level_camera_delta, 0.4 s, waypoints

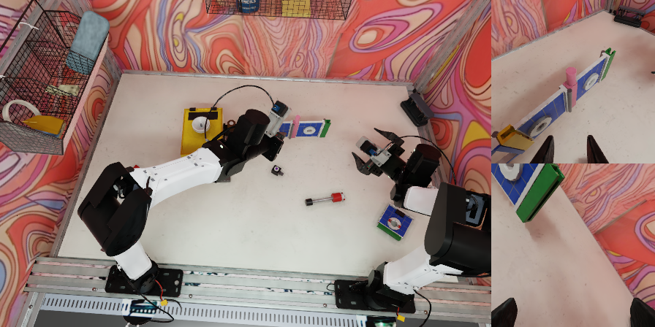R 359 745 476, -39 29 87, 57 -67 48, 91. L 91 678 468, 59 49 64, 73 0 -68, 29. Camera 853, 0 88 48, 100 0 0

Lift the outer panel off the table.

R526510491468527522501 L495499495499500501501
